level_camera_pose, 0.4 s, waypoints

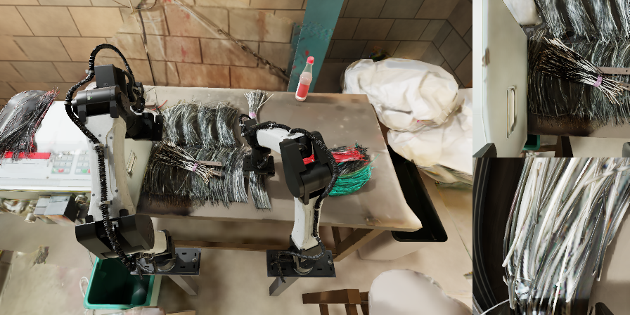R 88 846 487, 2 100 -5, 100 -2 -4, 65. L -254 565 463, 0 89 45, 100 1 -1, 94. Camera 877, 1 83 56, 100 -1 0
R522712372502600495600498496065 L437641366500589545600501499094

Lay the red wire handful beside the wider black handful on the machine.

R547684372506599512594490533076
